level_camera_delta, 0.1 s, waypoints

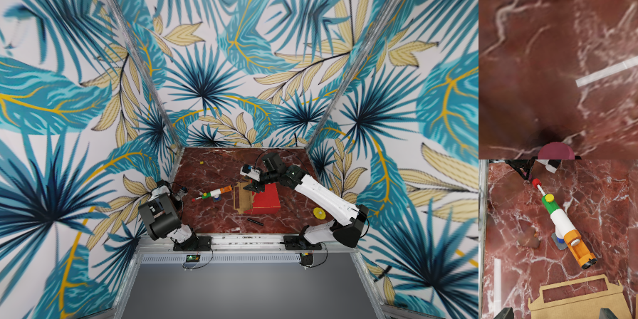R 45 595 328, -75 65 13, 16 0 99, 55. L -376 865 291, 0 100 -1, 92 0 -39, 20. Camera 890, 1 78 63, 100 -2 0

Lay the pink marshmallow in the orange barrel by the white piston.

R500499500500500500501 L508465513501501500494
